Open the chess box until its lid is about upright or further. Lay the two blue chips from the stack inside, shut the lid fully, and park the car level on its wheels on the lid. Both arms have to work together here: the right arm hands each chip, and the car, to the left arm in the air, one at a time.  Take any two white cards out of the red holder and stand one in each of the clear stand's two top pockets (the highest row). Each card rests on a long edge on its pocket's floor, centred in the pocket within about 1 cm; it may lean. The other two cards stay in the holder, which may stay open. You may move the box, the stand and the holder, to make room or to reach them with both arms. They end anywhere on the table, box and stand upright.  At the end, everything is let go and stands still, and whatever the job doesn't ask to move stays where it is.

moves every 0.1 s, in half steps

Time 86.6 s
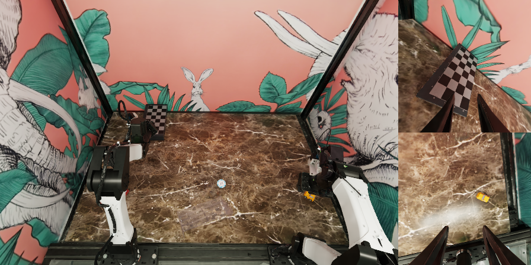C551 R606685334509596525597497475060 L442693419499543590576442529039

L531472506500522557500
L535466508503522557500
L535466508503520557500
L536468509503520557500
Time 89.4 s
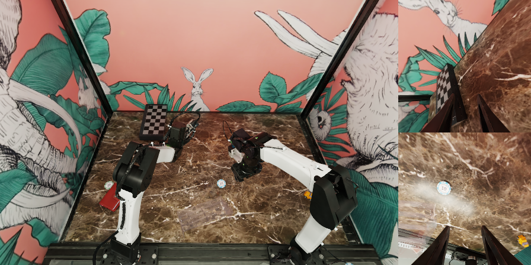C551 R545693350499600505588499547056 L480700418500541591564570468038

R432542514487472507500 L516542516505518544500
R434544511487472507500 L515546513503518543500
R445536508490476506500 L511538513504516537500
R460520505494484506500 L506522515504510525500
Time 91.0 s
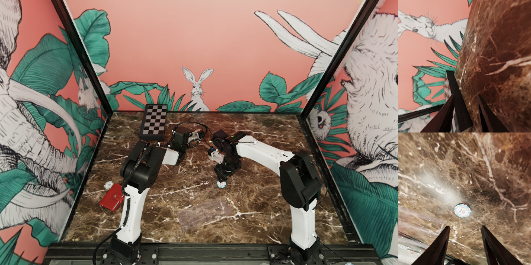C551 R529705355494600496576507564056 L483707419500540592533587462038

R491506495496496500500 L501516510
R493506492496496500500 L501516510
R493506492496496500500 L500514509
R495506493496496500500 L501508507
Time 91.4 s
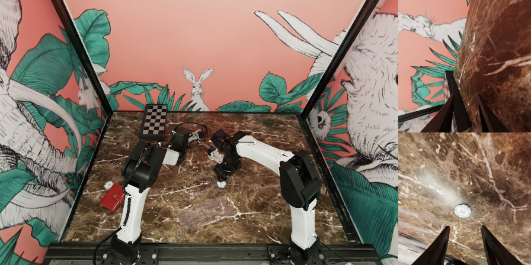C551 R528705355494600496576507564056 L483708419500540592532587462038

R495506493496496500500 L501508507
R495506493496496500500 L501508507
R495506493496496500500 L501508507
R495506493496496500500 L501508507
R495506493 L501508507
R497504494 L501508507
R498502495 L500504504
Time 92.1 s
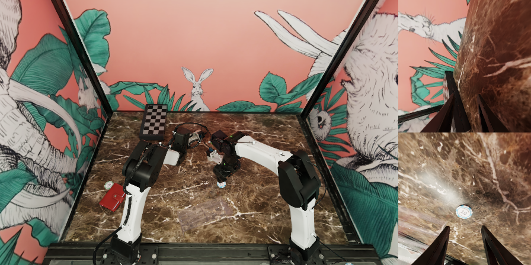C551 R528706354494600495575508566056 L483709420500540592533587462038

hold
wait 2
L478488485497500485500
L455476470493500468500
L458474465493502468500
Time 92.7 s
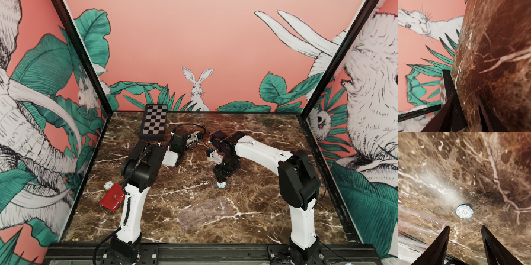C551 R528706354494600494575508566056 L480711417501542591536584460038

L447452463494500458500
L451442461495502451500
L465456460494506458500
L458464460490506453500
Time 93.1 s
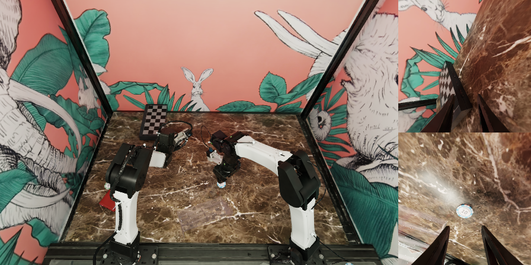C551 R528706354494600494575508566056 L470704413507542590552576460038

L454472460488508447500
L437484462483508449540
L427492470479510451540
L433496476480514454529
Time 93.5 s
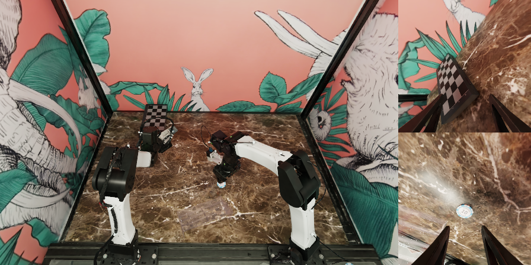C551 R528706354494600494575508566056 L457701411516544588566561457079

L438508479476516457509
L444508482478518458500
L444506489479518456500
L469506489483516465500
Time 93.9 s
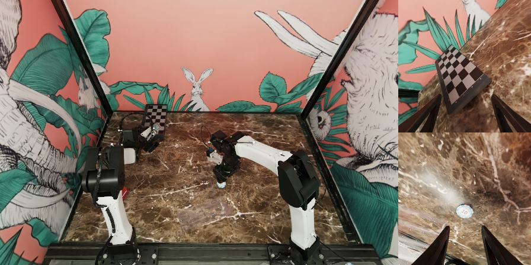C551 R528706354494600494575508566056 L442701412525546585574547452085

L467522486478518465500
L461534483475518463500
L448534487474518460500
L457526483479514468500
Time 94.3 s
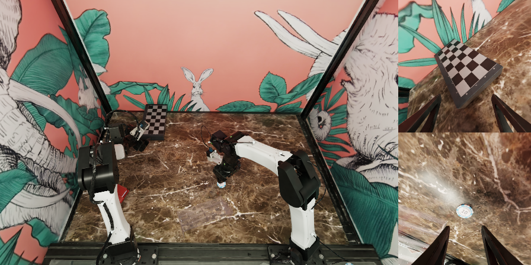C551 R528706354494600494575508566056 L431703414534547581578534447085

L468530484478516467500
L477534487478518465500
L482534492479516468500
L494538490483512474500
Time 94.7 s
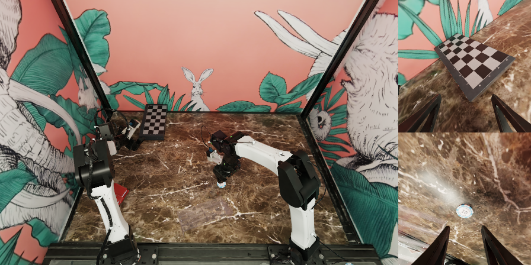C551 R528706354494600494575508566056 L424707416542548577579521443085

L518538489486510480500
L531532494490510485500
L531526497491510488500
L530518501494508490500
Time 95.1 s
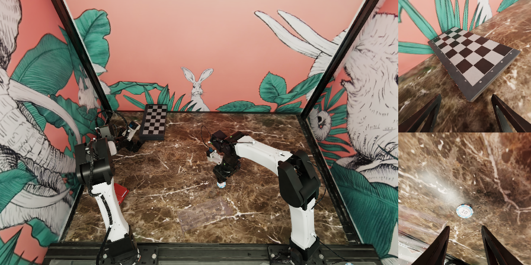C551 R528706354494600494575508566056 L424712417545549575579517441085

L527512501496506491500
L525512500494506490500
L524512502494504490500
L521512503496504491500
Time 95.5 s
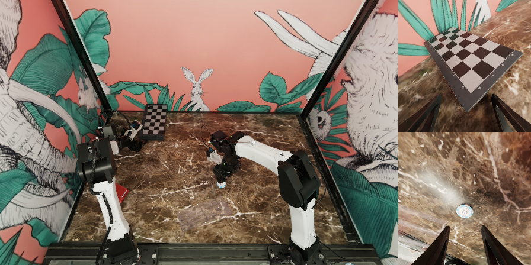C551 R528706354494600494575508566056 L427714419546549574578517440085

L520512502496502491500
L516508500496502491500
L511504497495502493500
L509502496495502493500
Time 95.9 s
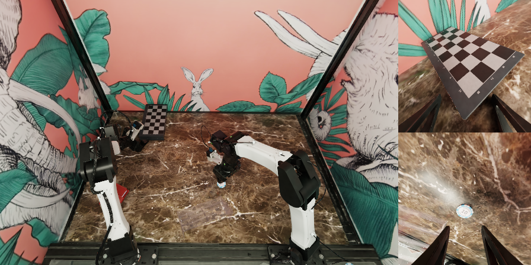C551 R528706354494600494575508566056 L428715419547548574578516440085

L508502493497502494500
L509504492495502493500
L509506492495502493500
L509506492495502493500
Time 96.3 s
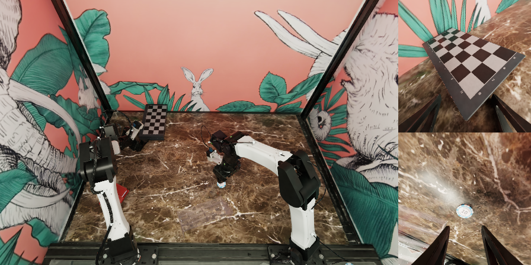C551 R528706354494600494575508566056 L428714420547548574578517440085

L509506492495502493500
L510506490494502494500
L510508490492502493500
L510508490492502493500
L510508490492502493500
L509508489492502493500
L509508489492502493500
L509508489492502493500
L514510487494502494500
L516512484494502494500
L516512484494502494500
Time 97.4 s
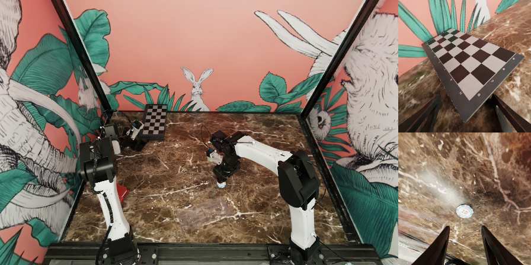C551 R528706354494600494575508566056 L428714420547548574578516440085

L513512485494502494500
L510510487496502495500
L508508486496502495500
L508508486496502495500
L508508486496502495500
L508510486496502495500
L508508486496502495500
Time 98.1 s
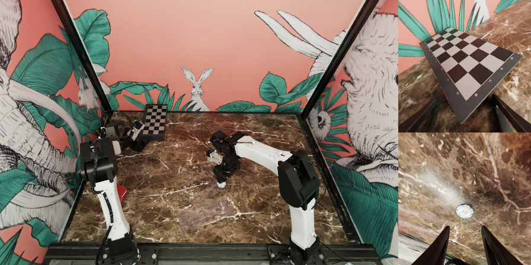C551 R528706354494600494575508566056 L429715419547549573578515440085

L507506488
L508504491
L508504491
L506504490
L506504490
L508504491
L506504490
L506504490
L508504491
L506504490
L506504490
L508504491498502496494
L508504491498502496494
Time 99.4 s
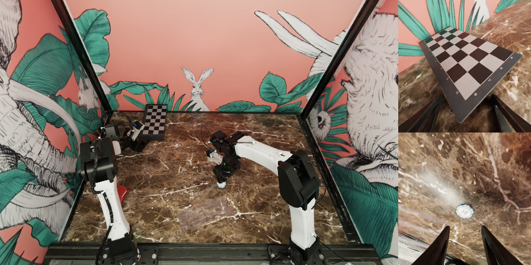C551 R528706354494600494575508566056 L429715419547549573578515440082

L506504490498502496487
L506504490498502496487
L506504490498502496487
L508504491498502496492
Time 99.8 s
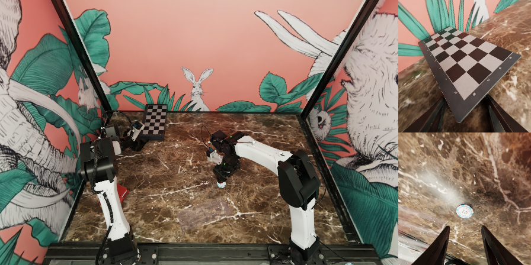C551 R528706354494600494575508566056 L429715419548549573578514439065

L505504491
L504502493
L504504493
L504502493
L498492512507496504500
L488480533514492512500
L481470549522488517494
L475460564530484524494
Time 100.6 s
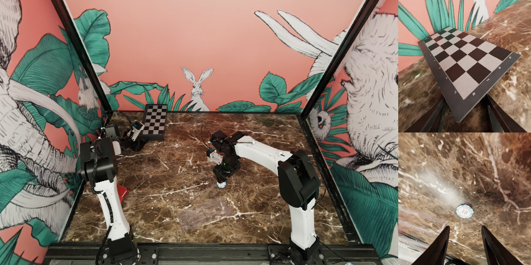C551 R528706354494600494575508566056 L429715419548549573578514439064

L470448577537480528494
L465438590543476534504
L466438589543476534500
L466438589543476534500
L468436585547478538500
L470434582552478546500
L472432578557478550500
L474430575560478557500
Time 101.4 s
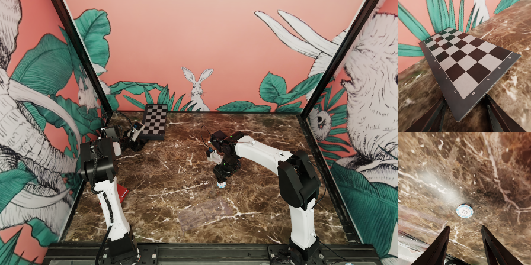C551 R528706354494600494575508566056 L429715419548547574578515440063

L476430571561478562500
L477430570561478567500
L479430566560480568500
L482430564560482568504
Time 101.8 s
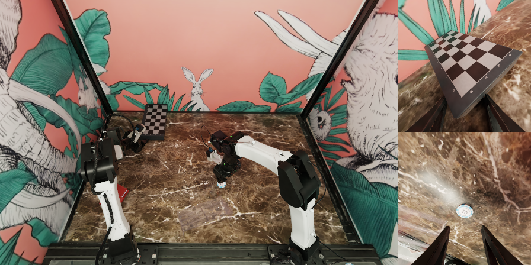C551 R528706354494600494575508566056 L429715418542544579578528443062

L484434560557482569500
L486436557557484569500
L488440553556484568500
L492442551554486567500
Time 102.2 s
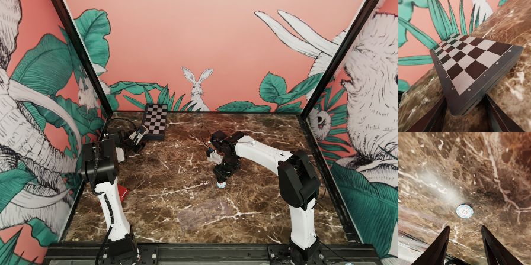C551 R528706354494600494575508566056 L429714418537541584575541447061

L492444551548486562500
L491448552543488554504
L493452544537492548514
L496454535533494546511
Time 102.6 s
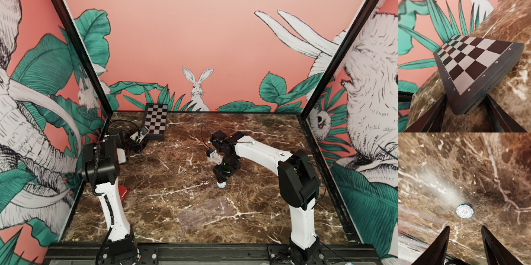C551 R528706354494600494575508566056 L429712418533539586570550450069

L498462529529496537507
L501474519520496525500
L501480514515498518500
L501484510511498513500
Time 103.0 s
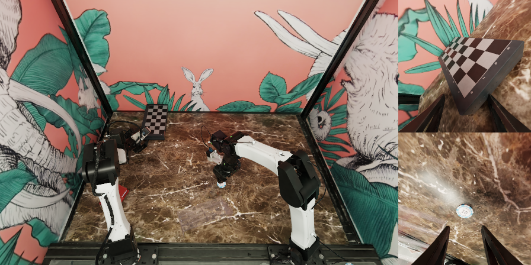C551 R528706354494600494575508566056 L430711418532538587567556451072

L502488505508500509500
L502492501505502507500
L504492500505502507500
L502492501505500507500
L502492501505500507500
L502492501505500507500
L502492501505500507500
L502492501505500507500
L502494501503500506500
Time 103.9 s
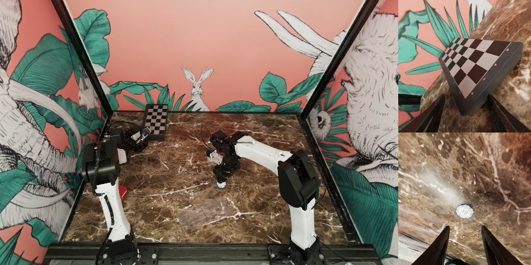C551 R528706354494600494575508566056 L430711418532538587566558451072

L502494501
L500494500
L500494500
L500494500
L502494501
L500494500
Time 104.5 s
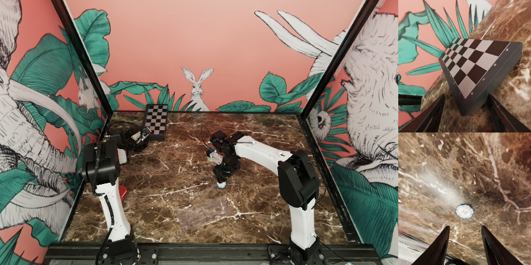C551 R528706354494600494575508566056 L430711418532538587565558451072

L500494500
L500494500
L500496500
L500496500
L500498500490500490513
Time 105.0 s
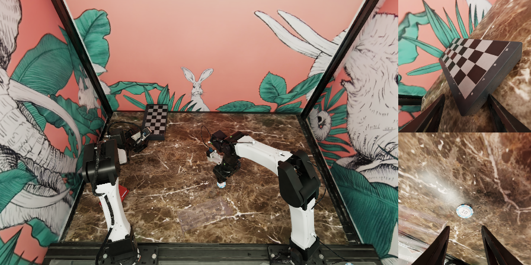C551 R528706354494600494575508566056 L430711418532538587564559451072

L498502499479500477513
L498510496468500463508
L498516492461502455500
L499514490460502450500
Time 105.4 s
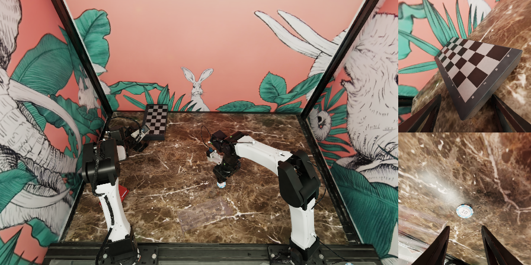C551 R528706354494600494575508566056 L431710419536543583570547446085

L493518487457502446500
L496528486456502448500
L501538487457502450500
L516540484465498460500
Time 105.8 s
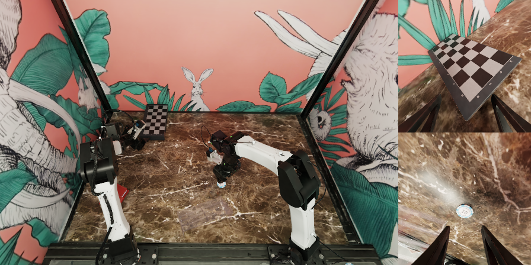C551 R528706354494600494575508566056 L430711420544547576576525440085

L528536483476496470500
L539524483484490479500
L549520482488486484500
L553508484495480488500
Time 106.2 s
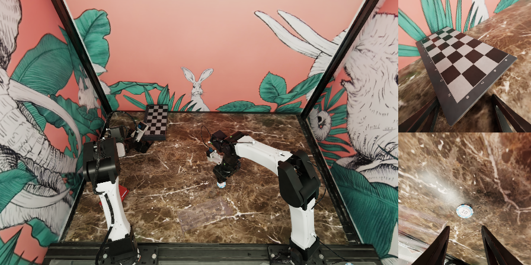C551 R528706354494600494575508566056 L435715417544549575581514443085

L551496487498476492500
L551496487497474494500
L549496491497470494500
L545496493497470494500
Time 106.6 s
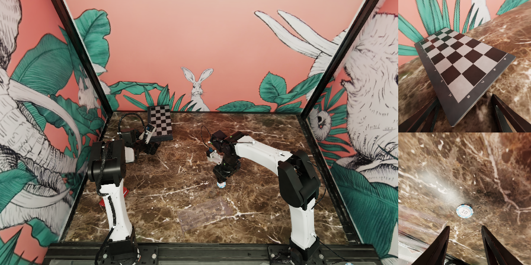C551 R528706354494600494575508566056 L444715415536549579586514452085

L542498494497470494500
L526496499497476494500
L520498497497478494500
L516498500497480494500
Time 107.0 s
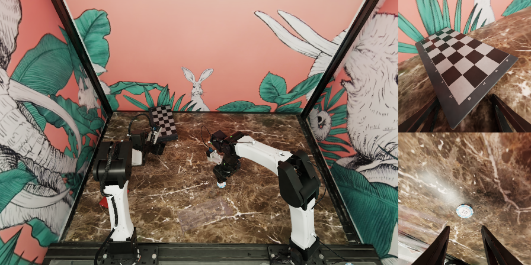C551 R528706354494600494575508566056 L450715414528549583591514461085

L518498496497482494500
L520498497497486494500
L514498496497490494500
L500498496498494496500
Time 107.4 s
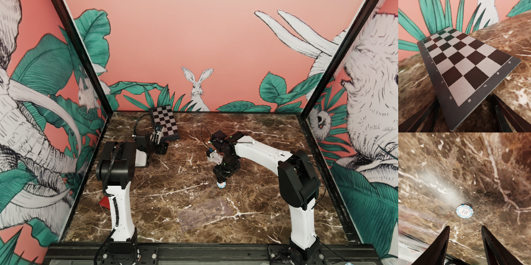C551 R528706354494600494575508566056 L453715414523549584593514467085

L491498492
L491498492
L486498492500498500500
L482500492
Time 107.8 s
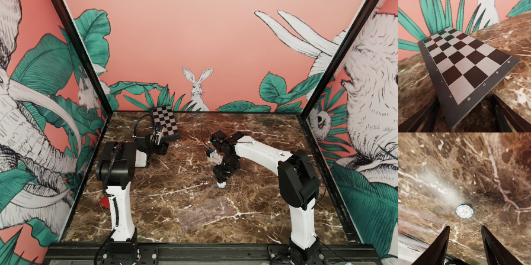C551 R528706354494600494575508566056 L453715414523548585593514467085

L482500492
L485500494
L485500494
L487500495
L485500494
L485500494
L487500495
L487500495
L487500495
L487500495
L485500494
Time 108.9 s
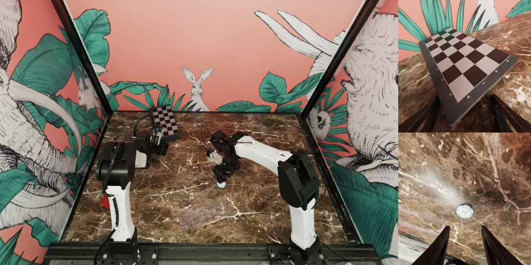C551 R528706354494600494575508566056 L453715413523548585593514467085

L487500495
L490500497
L494500499
L497500498
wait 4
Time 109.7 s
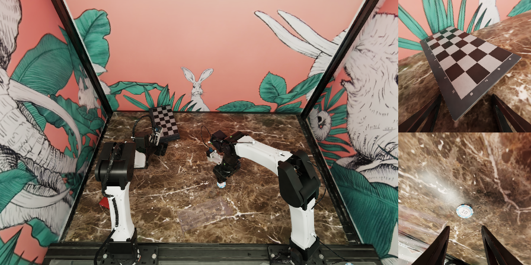C551 R528706354494600494575508566056 L451715413522548585593514467085

L498500499498500499493
L498500499500500500493
L499498502500500500486
L499498502500500500486
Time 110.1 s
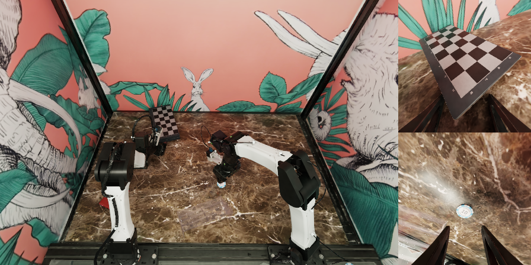C551 R528706354494600494575508566056 L451716412522549584593514467074

L499498502500500500488
L498496503502498501494
L498496503
L498496503
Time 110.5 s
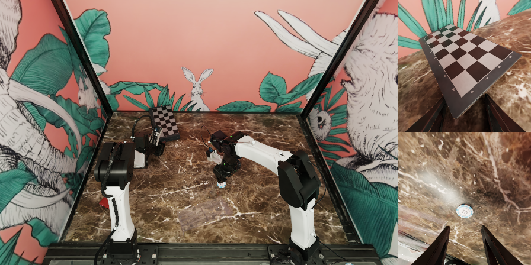C551 R528706354494600494575508566056 L451716412522550584593513467062

L498496503
L498496503
L492486518510494503500
L485474535518488505500
L478466547524484507493
L475458557527482509493
L475458557527482509492
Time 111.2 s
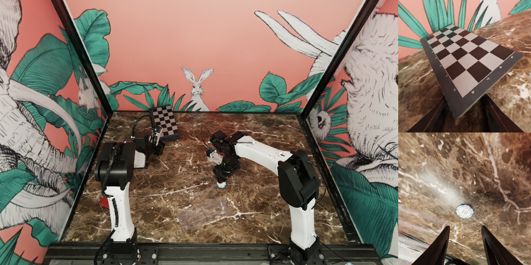C551 R528706354494600494575508566056 L451716413521549584594514468059

L475458557527482509493
L475458557528482507493
L475458557528482507490
L478458554528484516490
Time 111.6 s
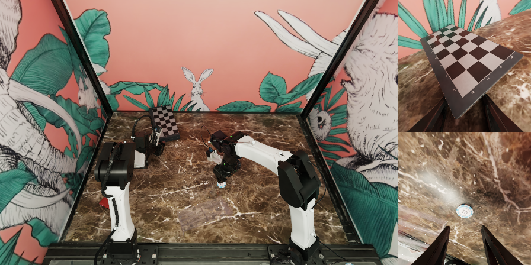C551 R528706354494600494575508566056 L451716413521549584594514468059

L483458550530486524490
L486458549532488532490
L486458545533488539504
L490460542535490547500
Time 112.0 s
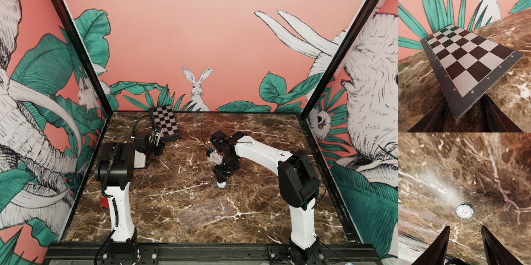C551 R528706354494600494575508566056 L451716412520549585593517468059

L493462540535492552500
L497464537536496555500
L500468537533498555500
L502472533533498555500
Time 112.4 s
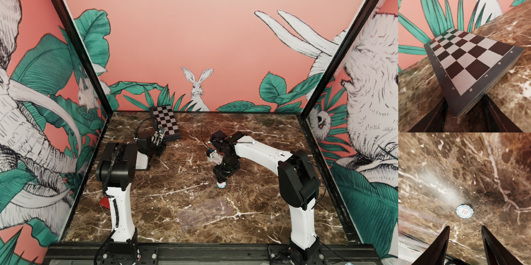C551 R528706354494600494575508566056 L452715412514547587590531469058

L505478532530500553500
L506482531528502552500
L509486528526502551500
L508488527523502545500
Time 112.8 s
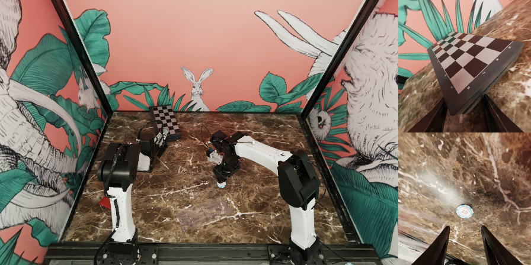C551 R528706354494600494575508566056 L452714412510544589585543470059

L507490529520502539500
L505486524517502535514
L504482521515502534512
L503484515513500526508
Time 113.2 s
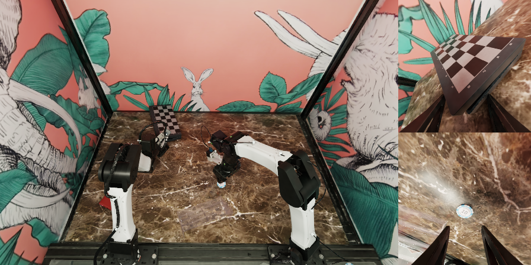C551 R528706354494600494575508566056 L452712412507542591580552470070

L500500500500500500500
L500500500500500500500
hold
hold
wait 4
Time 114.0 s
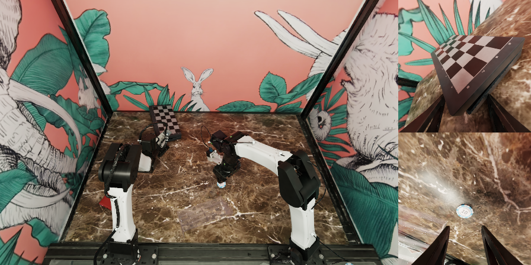C551 R528706354494600494575508566056 L452712412506541591579554470070

hold
hold
L493494475
L484488452
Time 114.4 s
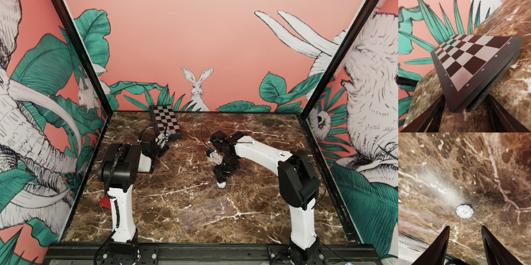C551 R528706354494600494575508566056 L452712410506542590579553470070

L487482446500494488495
L493474464501490478495
L503468486504484465490
L510466494503478458490
